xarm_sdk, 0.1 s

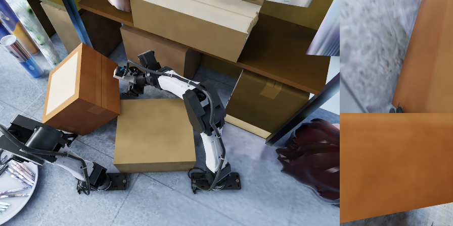R 387 156 142, 15 82 -55, 98 -5 20, 64. L 193 377 29, 71 -40 -58, 37 -50 78, 0. Camera -171 -35 890, 49 -1 -87, -1 -100 1
right.set_servo_cartesian([386.9, 155.9, 142.4, 160.5, -54.0, 103.2])
right.set_gripper_position(596)
left.set_servo_cartesian([193.2, 377.2, 29.3, 126.7, -12.0, 52.0])
left.set_gripper_position(0)

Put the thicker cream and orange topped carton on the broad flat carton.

right.set_servo_cartesian([386.9, 155.8, 145.6, 159.4, -53.9, 104.3])
right.set_gripper_position(598)
left.set_servo_cartesian([193.1, 377.1, 29.2, 126.7, -11.9, 51.9])
